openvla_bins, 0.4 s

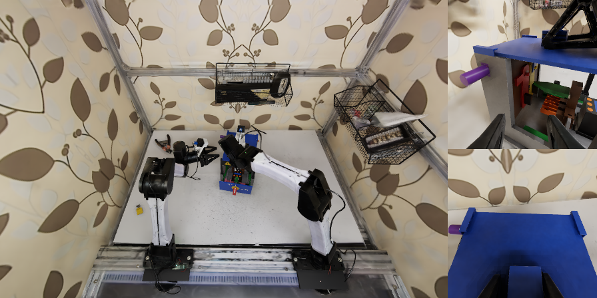R 78 -16 890, 15 -33 93, 99 12 -12, 37. L -43 16 946, 95 -21 21, 30 74 -60, 45. Camera 889, -1 -63 -78

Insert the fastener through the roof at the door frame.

124 127 120 128 124 128 100 128 128 128 128 128 128 123
